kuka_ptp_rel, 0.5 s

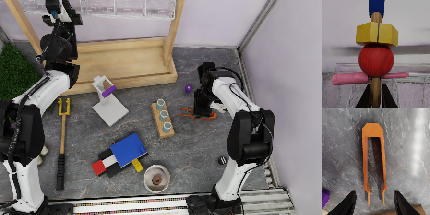R joints 4 115 86 -61 -1 103, 375 -282 48, 0 1 -100, -98 19 0, 58. L joints -14 124 96 62 -17 11, 608 210 398, 86 10 50, 11 -99 0, 12. Camera 5 -6 865, 42 -13 -90, -6 -99 11

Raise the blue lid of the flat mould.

R: GRIP(58.5)
L: PTP_REL {A1 0.13, A2 -0.01, A3 0.05, A4 -0.09, A5 0.12, A6 -0.07}
L: GRIP(0.0)
